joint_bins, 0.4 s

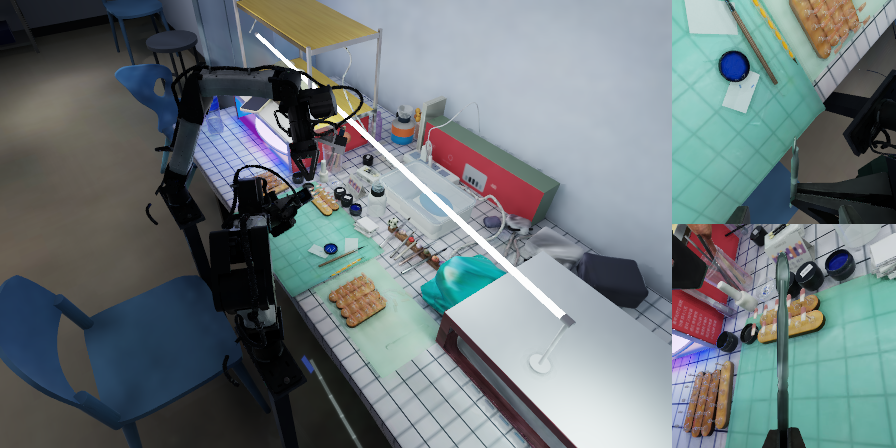R joints 66 66 30 2 32 63, 215 -47 159, 77 43 -47, 7 -79 -61, 4. L joints -37 116 115 -75 35 -8, 289 -27 221, -19 -58 -79, -49 -64 59, 41. Camera -133 -806 907, 39 60 -70, 84 -55 -1

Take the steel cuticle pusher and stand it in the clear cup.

128 128 128 128 128 128 0 128 128 127 128 129 128 110
